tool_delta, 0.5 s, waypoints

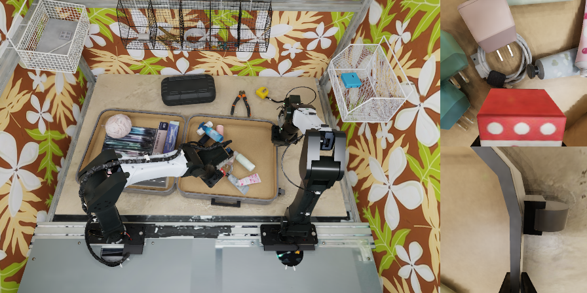R 252 906 504, -15 99 7, 98 15 -8, 9. L -5 890 356, 28 94 21, 65 -2 -76, 41. Camera 958, 2 88 47, 100 -2 0

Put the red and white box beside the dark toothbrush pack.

R500500500500500500496 L429381419497483543459
